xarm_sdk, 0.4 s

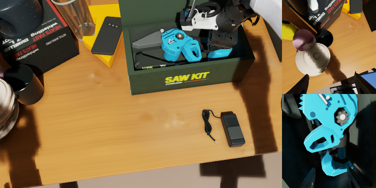R 470 -167 128, 22 18 -96, 97 -11 20, 54. L 253 373 295, 45 -11 -89, -21 -98 1, 75. Camera -1 -1 711, 45 4 -89, 3 -100 -4
right.set_servo_cartesian([469.6, -166.7, 128.2, 168.1, -11.3, 86.0])
right.set_gripper_position(497)
left.set_servo_cartesian([252.9, 372.7, 294.9, 179.3, -27.2, -11.7])
left.set_gripper_position(691)

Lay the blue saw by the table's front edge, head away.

right.set_servo_cartesian([487.7, -163.0, 121.3, 166.8, -12.4, 95.4])
right.set_gripper_position(500)
left.set_servo_cartesian([252.9, 372.6, 294.8, 179.2, -27.2, -11.7])
left.set_gripper_position(684)
